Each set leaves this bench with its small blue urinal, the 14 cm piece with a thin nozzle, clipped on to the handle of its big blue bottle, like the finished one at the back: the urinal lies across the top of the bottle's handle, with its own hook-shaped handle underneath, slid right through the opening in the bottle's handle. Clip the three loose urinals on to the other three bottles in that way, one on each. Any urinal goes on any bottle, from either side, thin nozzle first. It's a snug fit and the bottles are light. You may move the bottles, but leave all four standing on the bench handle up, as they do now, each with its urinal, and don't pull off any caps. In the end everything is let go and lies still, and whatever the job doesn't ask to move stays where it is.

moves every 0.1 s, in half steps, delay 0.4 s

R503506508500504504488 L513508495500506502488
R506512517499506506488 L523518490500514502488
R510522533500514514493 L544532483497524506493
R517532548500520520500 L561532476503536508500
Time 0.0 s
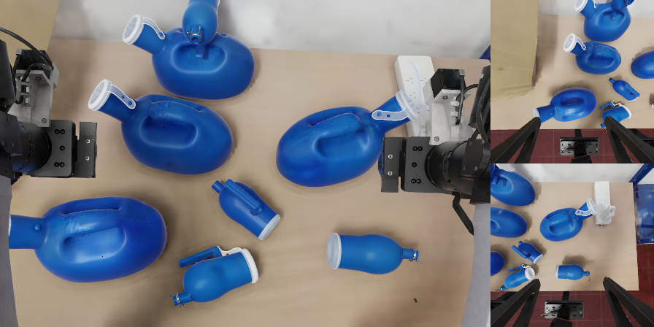C562 R568642324499588548600501499089 L446643327502589546600498500090

R515528546502520520500 L556520480507534509500
R515526550504520523500 L554520480509536509500
R513524550505520525500 L556524482509538509500
R511520545506518523500 L552524485509534509500
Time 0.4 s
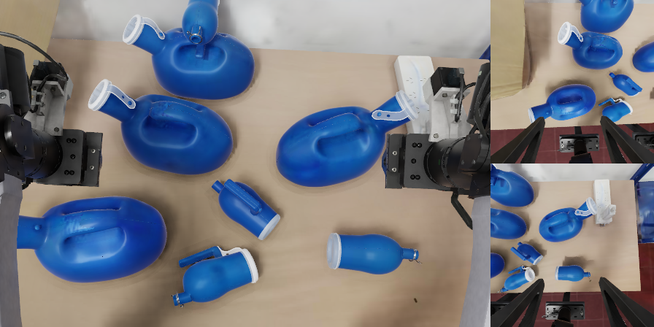C562 R570645327499589546600504495080 L452650324505592540600499491080

R511526547504520523500 L554526484509536509500
R511528549503520525500 L556528484511538509500
R509524545504518523500 L550524483509534507500
R513526546504520523500 L552526481509536507500
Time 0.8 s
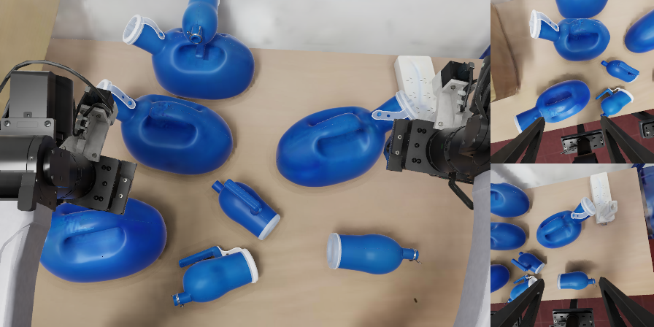C562 R573650334495589546598513485080 L462657320510592537596502471080

R511528547505520525500 L556528484509536507500
R509522543506518523500 L550526483510534505500
R511526543504520523500 L552528483510534505500
R513526548503520525500 L554530482510536505500
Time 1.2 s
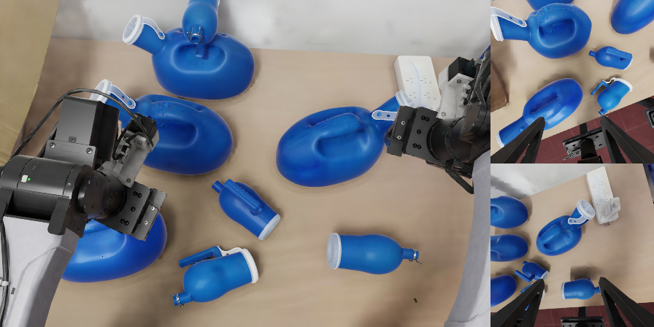C562 R575654340492588546595520477080 L469663316513593535590504456080

R512524541504518523500 L552526483510534503500
R513526544504518523500 L552530481510534503500
R513526546506520523500 L554532482510536503500
R512522541504518523500 L552528483510534503500
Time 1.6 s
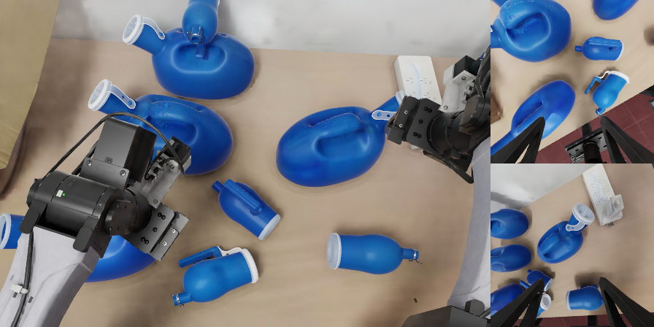C562 R577659347489587548590530468080 L479672311516594530578507438080

R513528544503518525500 L554530484510534503500
R513530548503520525500 L556534484510536503500
R513524546506518523500 L554536484508534503500
R513520544506518523500 L552534483506532503500
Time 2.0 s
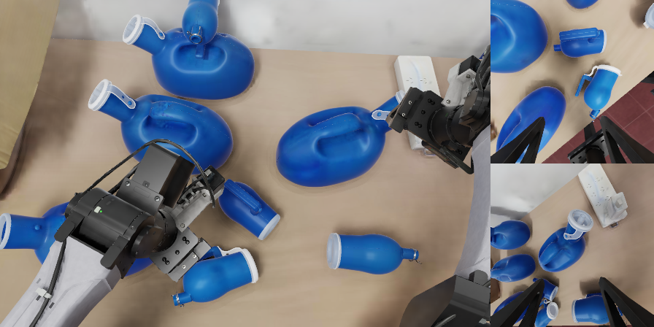C562 R579663352486586549585536461080 L487678307518595527567508426080

R514516540506518521500 L548530487506528503500
R512514538506516521500 L544526487506528503500
R510510533504514519500 L538522488504524502500
R509504527504510515500 L527516493504518502500
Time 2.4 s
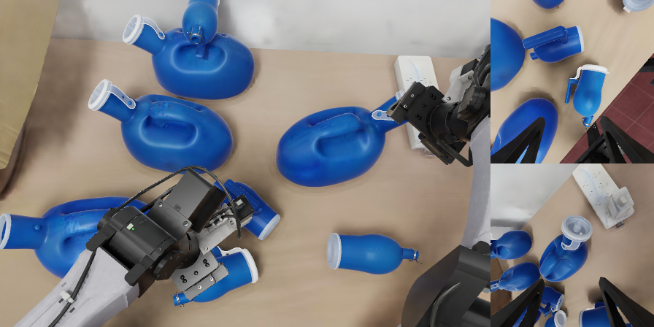C562 R581668357483585550578543454080 L494684303521595525553511416080

R507500525505508513500 L523514494504514500500
R507496525507508511500 L519516496504512500500
R507494525507508509500 L517516496504512500500
R507496525507506509500 L516516498502510502500
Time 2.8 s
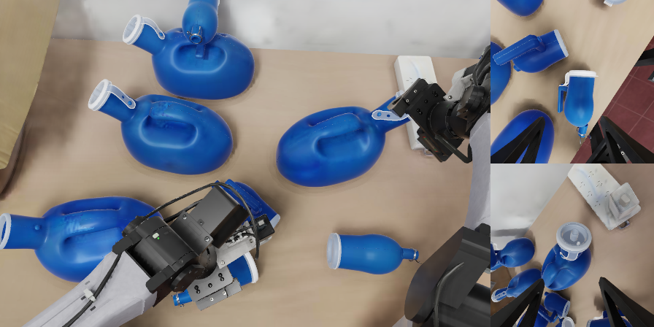C562 R582673361480584550571548448080 L500688301522595523543512410080

R505498525507506509500 L516514498502510502500
R505500525505506509500 L517514496502510500500
R506498521505504509500 L515512496504510500500
R504496517505502507500 L510508497502508500500
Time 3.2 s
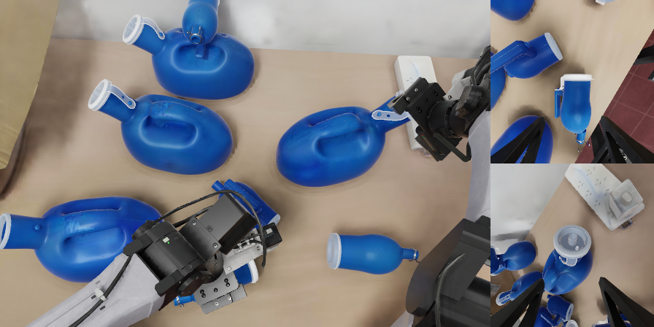C562 R583674363480583552568550446080 L502691300522595522539512409080

R502492514505502507500 L508504501502506500500
R503490512506502505500 L504502500
R503490512506502505500 L504500500
R503490510506500505500
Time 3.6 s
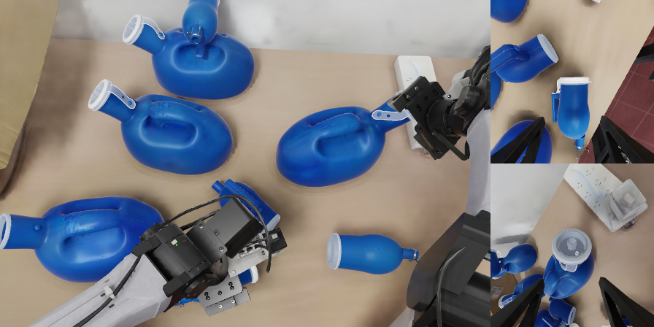C562 R583675364479583552566551445080 L504692299522595522536513408080

R503492508
R503492508
R503492506
R500494504
